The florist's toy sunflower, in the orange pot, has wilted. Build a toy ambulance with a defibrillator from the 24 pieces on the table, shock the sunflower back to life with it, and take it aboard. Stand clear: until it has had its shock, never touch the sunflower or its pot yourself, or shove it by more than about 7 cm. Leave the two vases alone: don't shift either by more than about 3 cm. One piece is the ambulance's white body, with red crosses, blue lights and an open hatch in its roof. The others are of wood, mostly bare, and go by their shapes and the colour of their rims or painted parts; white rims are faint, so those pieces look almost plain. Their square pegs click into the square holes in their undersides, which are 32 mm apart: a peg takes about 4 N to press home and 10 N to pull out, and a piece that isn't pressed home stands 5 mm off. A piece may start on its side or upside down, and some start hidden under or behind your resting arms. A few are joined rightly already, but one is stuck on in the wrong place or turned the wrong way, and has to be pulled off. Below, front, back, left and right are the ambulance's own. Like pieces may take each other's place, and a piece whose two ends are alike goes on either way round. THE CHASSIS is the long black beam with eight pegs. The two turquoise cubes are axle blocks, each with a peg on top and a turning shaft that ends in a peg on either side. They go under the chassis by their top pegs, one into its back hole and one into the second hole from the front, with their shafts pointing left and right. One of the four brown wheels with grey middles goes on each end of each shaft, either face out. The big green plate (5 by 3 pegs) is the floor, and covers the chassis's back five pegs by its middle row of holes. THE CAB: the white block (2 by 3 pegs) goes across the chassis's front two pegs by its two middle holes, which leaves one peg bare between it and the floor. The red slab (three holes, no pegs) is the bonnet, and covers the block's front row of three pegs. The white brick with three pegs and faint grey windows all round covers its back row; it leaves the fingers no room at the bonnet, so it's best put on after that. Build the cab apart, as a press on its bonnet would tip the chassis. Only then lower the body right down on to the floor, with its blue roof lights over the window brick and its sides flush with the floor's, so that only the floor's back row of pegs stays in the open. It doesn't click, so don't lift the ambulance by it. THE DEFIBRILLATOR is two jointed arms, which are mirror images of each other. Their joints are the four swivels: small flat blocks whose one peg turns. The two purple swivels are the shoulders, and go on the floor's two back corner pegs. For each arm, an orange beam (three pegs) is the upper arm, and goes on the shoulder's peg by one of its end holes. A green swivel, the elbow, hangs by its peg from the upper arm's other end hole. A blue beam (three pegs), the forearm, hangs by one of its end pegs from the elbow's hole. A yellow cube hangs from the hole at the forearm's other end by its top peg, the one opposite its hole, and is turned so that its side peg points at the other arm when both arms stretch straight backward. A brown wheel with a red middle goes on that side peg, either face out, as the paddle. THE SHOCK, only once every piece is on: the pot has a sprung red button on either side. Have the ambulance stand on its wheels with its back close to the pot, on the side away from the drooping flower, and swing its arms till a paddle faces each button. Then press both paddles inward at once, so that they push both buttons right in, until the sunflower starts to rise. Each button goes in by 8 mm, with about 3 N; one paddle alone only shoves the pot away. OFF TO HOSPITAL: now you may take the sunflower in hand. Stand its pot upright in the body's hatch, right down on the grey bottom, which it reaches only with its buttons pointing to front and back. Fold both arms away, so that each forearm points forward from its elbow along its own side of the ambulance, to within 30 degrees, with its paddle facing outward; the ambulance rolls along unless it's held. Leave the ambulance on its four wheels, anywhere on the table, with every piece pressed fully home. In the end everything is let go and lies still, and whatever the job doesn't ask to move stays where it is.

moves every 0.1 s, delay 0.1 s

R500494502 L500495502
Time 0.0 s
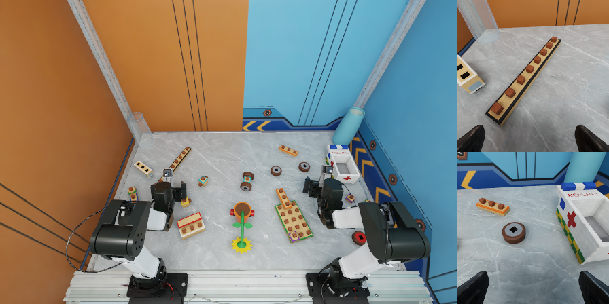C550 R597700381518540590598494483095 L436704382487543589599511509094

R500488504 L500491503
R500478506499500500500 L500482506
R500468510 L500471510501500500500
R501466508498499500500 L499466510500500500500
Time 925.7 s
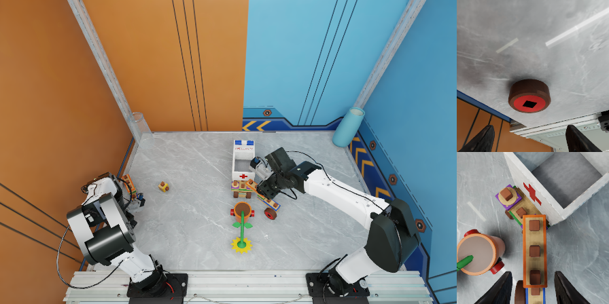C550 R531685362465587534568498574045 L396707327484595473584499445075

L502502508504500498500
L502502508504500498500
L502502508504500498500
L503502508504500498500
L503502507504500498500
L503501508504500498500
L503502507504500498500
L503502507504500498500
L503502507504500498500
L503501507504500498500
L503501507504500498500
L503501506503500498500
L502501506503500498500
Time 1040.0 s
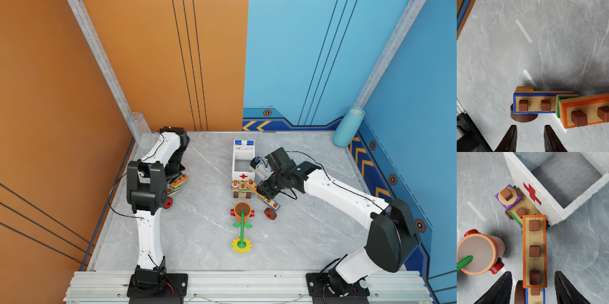C550 R531685362465587534568498574045 L434695373463590476561542567029

L511477508497531479526
L512481513498536475514
L511485515498539474500
L512486518501541474500
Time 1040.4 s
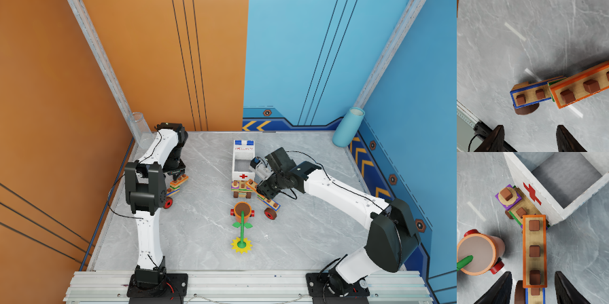C550 R531685362465587534568498574045 L436693375473594478584534542055

L514486522504543474500
L515487523506545474500
L515487525508545475500
L515487526511546476500
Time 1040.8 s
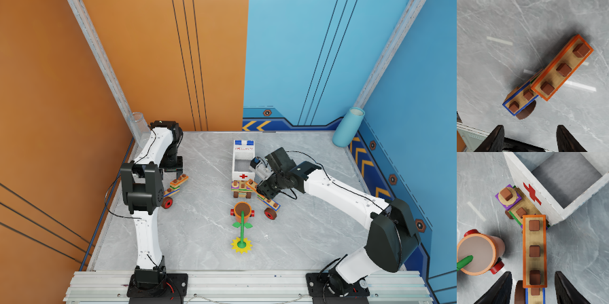C550 R531685362465587534568498574045 L438693378485597483598517510055

L515487527513546477500
L514497525514542480500
L513506524515539482500
L512518519513527486500
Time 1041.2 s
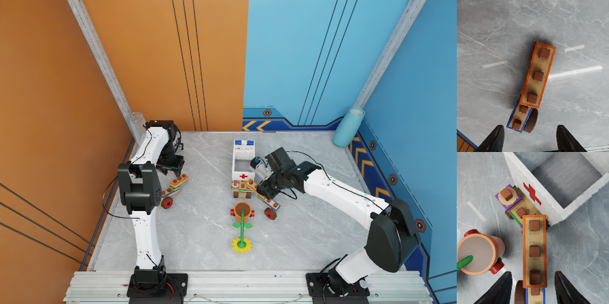C550 R531685362465587534568498574045 L440695383498599489596499471055

L510523516512517490500
L509515517512509492500
L507507519512505493500
L507495520512503494500
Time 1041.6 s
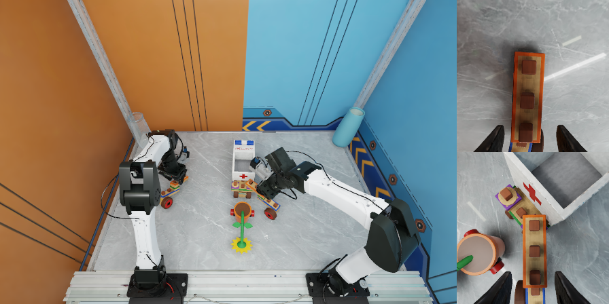C550 R531685362465587534568498574045 L442706382503599490589493455055

L506491517511503494500
L506489513509502495500
L506488510508502495500
L506487510507502495500
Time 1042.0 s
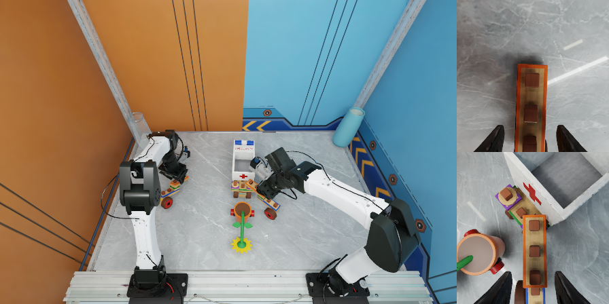C550 R531685362465587534568498574045 L442707384503600493589494454055

L506487509507502495500
L506487509507502495500
L506487509507501495500
L506487509507501495500
L506487509507501495500
L506487509507501495500
L506487509507501495500
L505487508506501495500
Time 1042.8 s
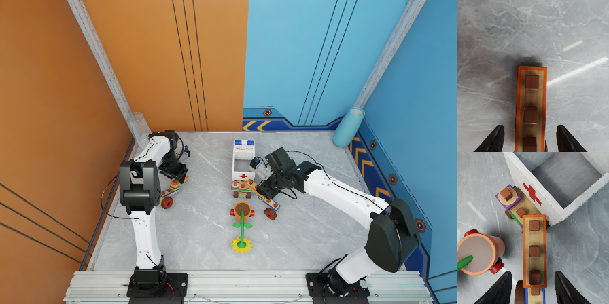C550 R531685362465587534568498574045 L442707385504600495589494454055

L503489506505501496500
L501494503503501498500
L499497502
L499498502
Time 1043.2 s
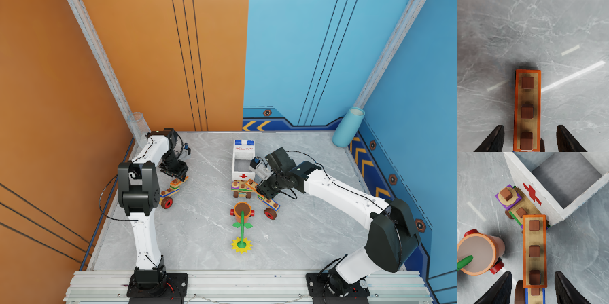C550 R531685362465587534568498574045 L443705386507600498588493453055

L499498501
L499498501
L499498501
L499498501
L499497501
L499498501
L499498501
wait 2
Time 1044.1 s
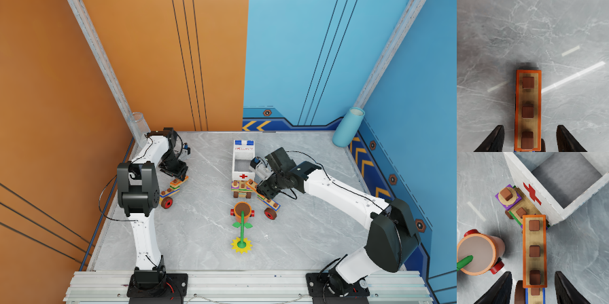C550 R531685362465587534568498574045 L443704386507600499588493453055

L500506501
L500512501499500499500
L500512501
L500514501
L500517501
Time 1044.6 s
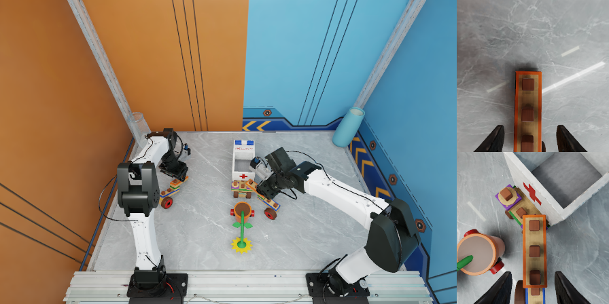C550 R531685362465587534568498574045 L443705386508600499588493453055

L500519500
L500518501498499499500
L500518502
L500519501
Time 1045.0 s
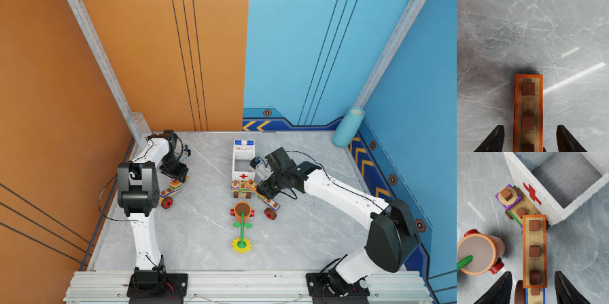C550 R531685362465587534568498574045 L443708387508600500588493453055

L500521500497499499500
L500521499496499499500
L500519499496499500500
L500518498496499500500
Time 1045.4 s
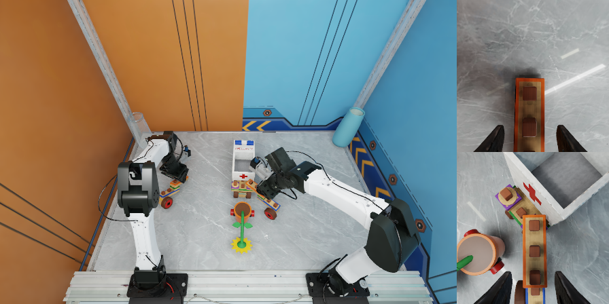C550 R531685362465587534568498574045 L443709387509600501588493453055

L500518498496499500500
L500517497495500500500
L500516498496500500500
L500516498496499500500
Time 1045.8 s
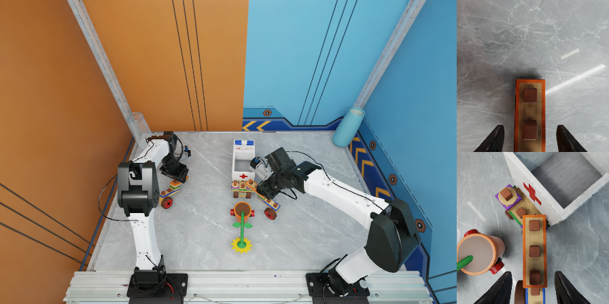C550 R531685362465587534568498574045 L443709387509600501588493453055

L500516498496499500500
L500516498495499500500
L500516497495500500460
L500516497495500500460
L500515497496499500463
L500515497496499500470
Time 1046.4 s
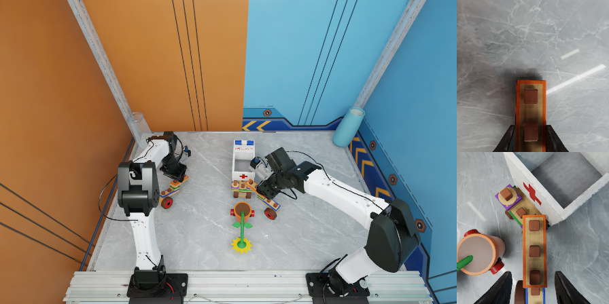C550 R531685362465587534568498574045 L443710387509600501588493453031

L500515497496499500470
L500515497496500500470
L500515497496500500490
L500515498496500500490
L500515497496499500490
L500514498496499500490
L500515498496499500490
L500515497496500500490
L500515497496500500490
L500515497496500500490
L500515497496499500514
L500515498496499500511
L500514497496500500510
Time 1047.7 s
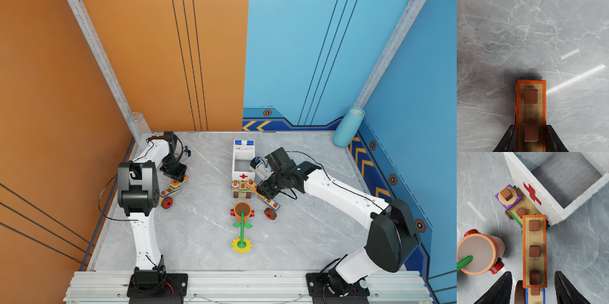C550 R531685362465587534568498574045 L443710387509600501588492453036

L500510498497500500500
L500504499
L500503500
L499496500
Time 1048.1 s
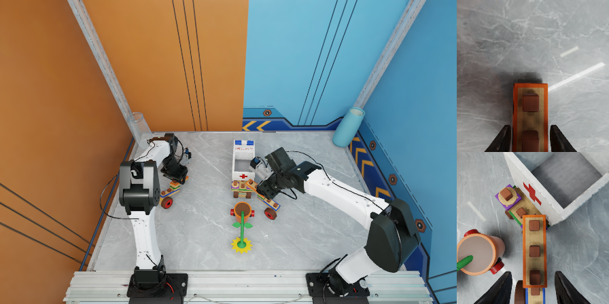C550 R531685362465587534568498574045 L443713386509600499588491453042

L498490500
L497481500499499500514
L497473502500500500514
L497473503500500500508
L498475502
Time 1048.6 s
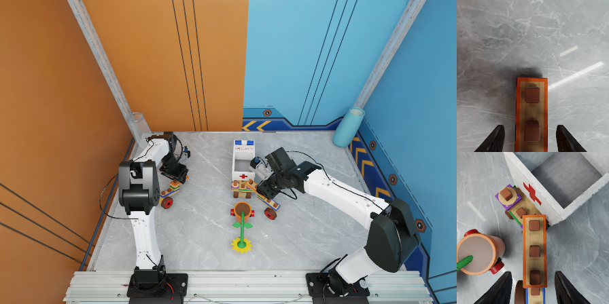C550 R531685362465587534568498574045 L443709387509600498588491454055

L499482500
L500487499
L500491500
L500491501
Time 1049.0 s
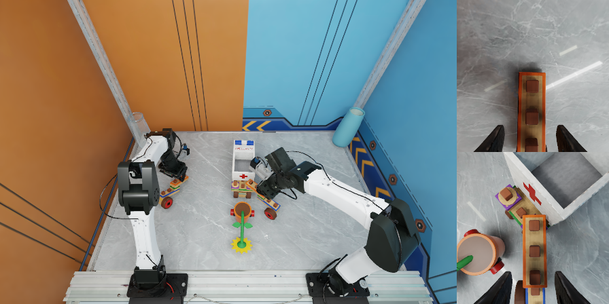C550 R531685362465587534568498574045 L443706386509600497588490454055

L500491502
L500491503
L500491503
L500491503
L500491503
L500491503
L500491503
L500492503
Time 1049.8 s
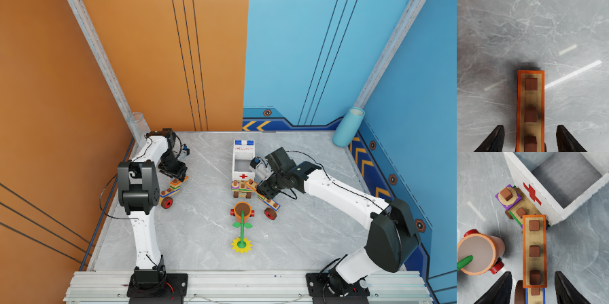C550 R531685362465587534568498574045 L443705386509600496588490454055

L500494502
L500496501
L500498500
L500498501
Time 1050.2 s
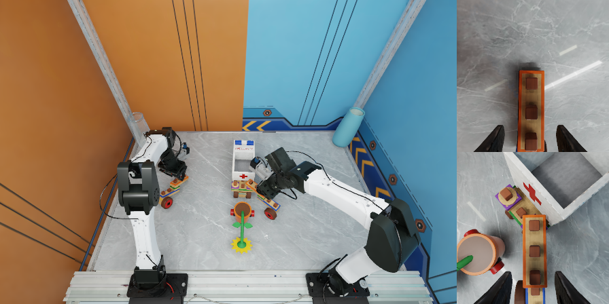C550 R531685362465587534568498574045 L443705387509600497588491454055

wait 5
L500505500
L501512500
L501512499
L502516497
L502517497
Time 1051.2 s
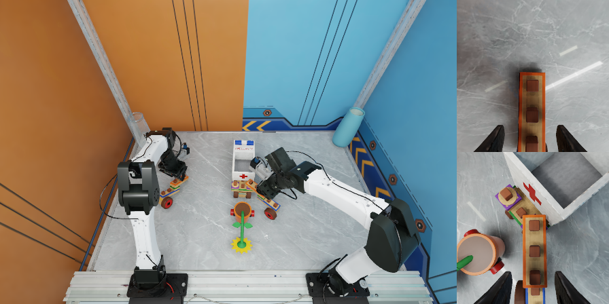C550 R531685362465587534568498574045 L443706387509600497588491453055

L502517497499499499500
L503516497
L503517497
L503518497
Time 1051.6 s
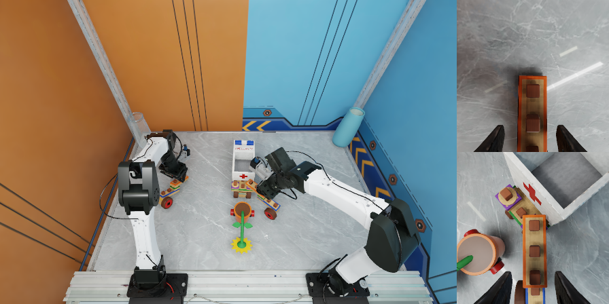C550 R531685362465587534568498574045 L443708387509600498588491453055

L503519496
L503517496
L503516495497499500500
L503514495497499500500
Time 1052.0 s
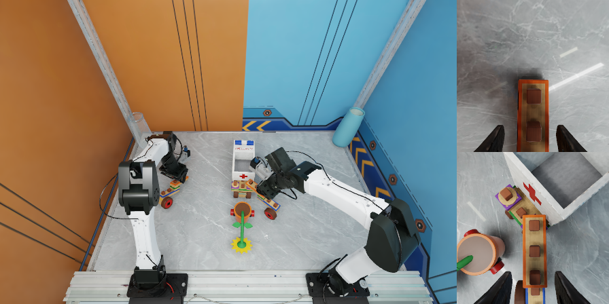C550 R531685362465587534568498574045 L443710387510600499588491453055

L502513495496499500500
L502513495496499500500
L502513495496499500500
L503513495496499500500
L503513495496499500500
L502512495497499500500
L501511495497499500500
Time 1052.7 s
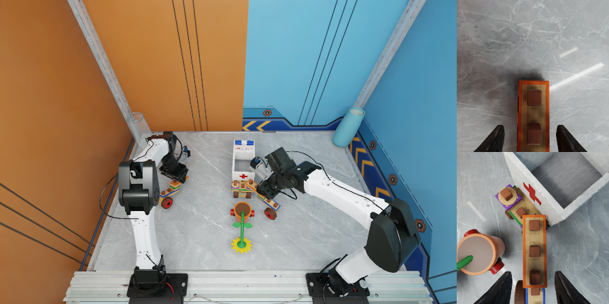C550 R531685362465587534568498574045 L443711387510600499588491454055

L501511495497499500500
L502511495497500500500
L502511495497500500500
L502511495497500500500
L502511495497500500500
L502511495497500500500
L501511496497499500500
L501509497
L501505498
L501502499
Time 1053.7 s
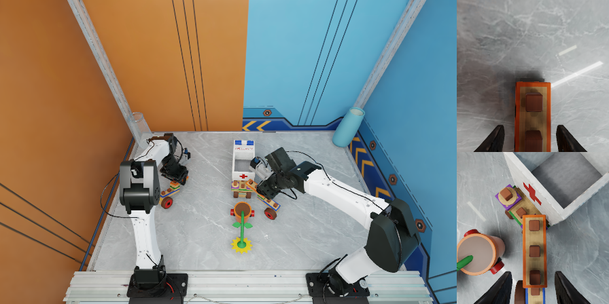C550 R531685362465587534568498574045 L443713386510599496588490454055

hold
hold
hold
L501500499500500500460
L501500499500500500460
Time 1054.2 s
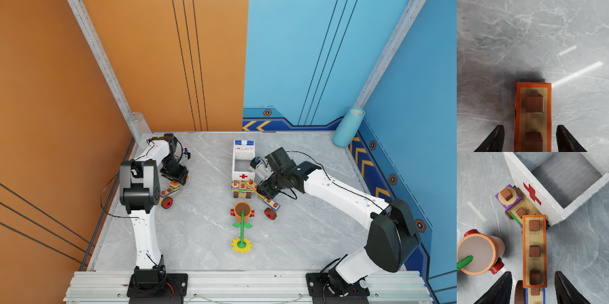C550 R531685362465587534568498574045 L443713386510599496588490455037

L500500500500500500464
L500500500500500500470
L500500500500500500470
L500500500500500500470
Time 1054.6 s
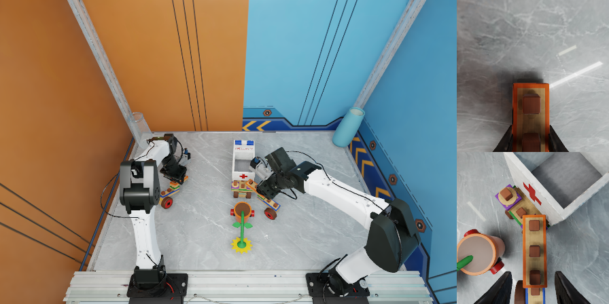C550 R531685362465587534568498574045 L443713386510599496588490455031

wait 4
R512500497 L500491500
R524500495 L500482499
R538500491 L500463496
R545498489 L500445493503500500490
R537497488 L499426487506500500490
R528499487499497500500 L499413480507500500490
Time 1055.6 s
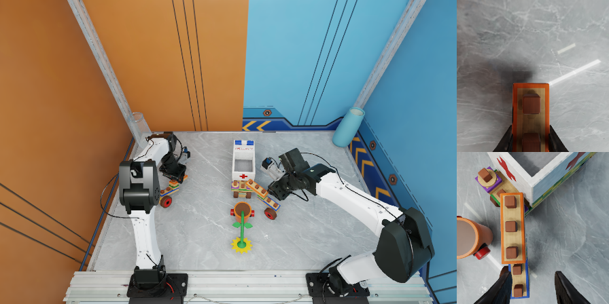C550 R544685361467587536570497571045 L443708385510599495588489455031

R513502489498496500500 L507408476509505498490
R504504490498496500500 L515411474510510496490
R500503491498496501500 L535431473509521493490
R499503492498497501500 L551447474509530490490
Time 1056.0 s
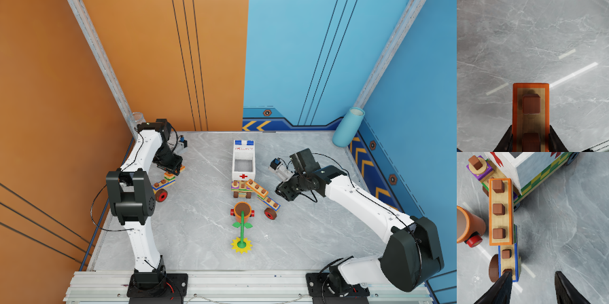C550 R549685360467587536569497572045 L446682379512599504585491448031

R499502493 L563465480510538488490
R500501493 L567475486511541486490
R500501493 L566480491513541485490
R500501493 L567483493515542484490
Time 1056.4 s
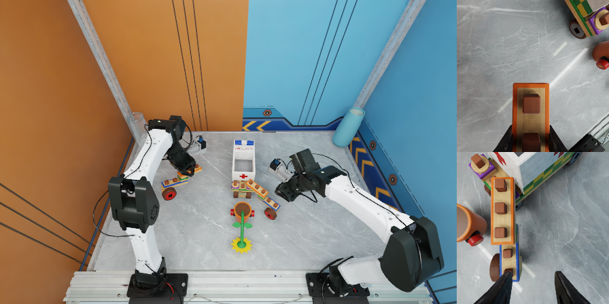C550 R549685360466587536569497572045 L464678374523597501562486423031

R500501493 L567484495516542483490
R500501493 L568486495516542482490
R500501493 L565493497515540482490
R500501494 L562502499515538483490
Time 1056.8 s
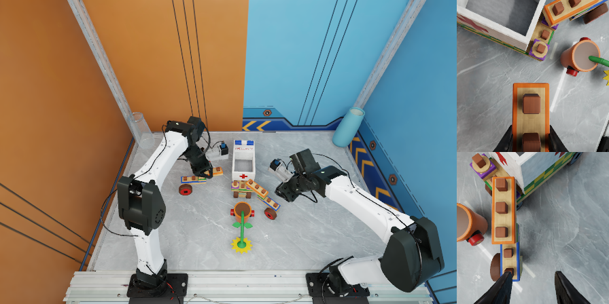C550 R549685360466587535568497573045 L485676371537593499525489404031

R500501496 L543517503511526487490
R500501498 L525528504509516490490
L511528505506508493490
L506521508506504494490
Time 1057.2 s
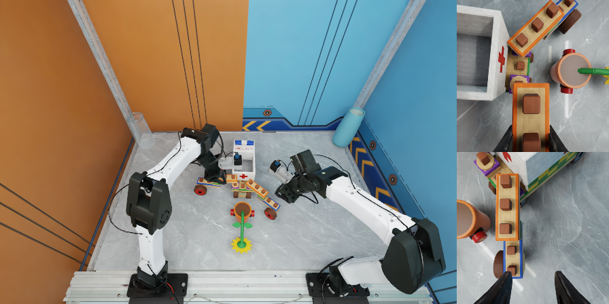C550 R549685358465587534568499573045 L497685368545589493499492400031

L507504511508503494490
L507496511507502494490
L505492509506502495490
L504491506504502496490
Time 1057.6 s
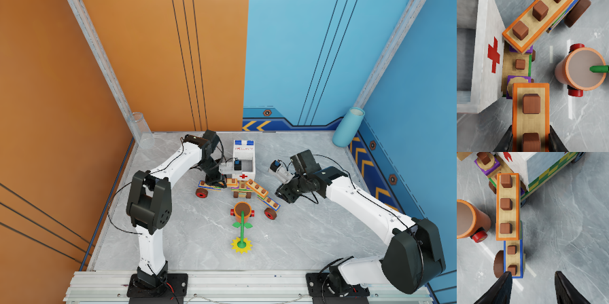C550 R549685358465587534568499574045 L497690369546589495497496400031

L503491504503502496490
L503491504503501496490
L503491504503501496490
L503491504503501496490
L503491504503501496490
L503491503503501496490
L503491503503501496490
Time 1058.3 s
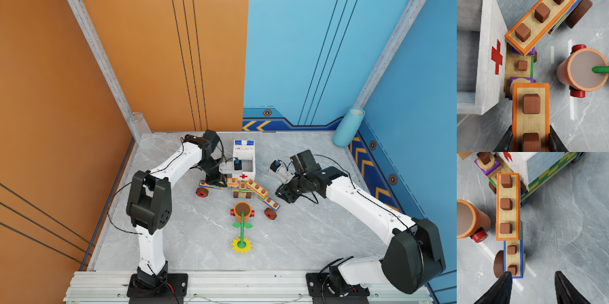C550 R549685358465587534568499574045 L497690369546589495497496400031

L502492503503501497490
L502492503502501497490
L501493502502501497490
L501493502502501497490
L501493503502501498490
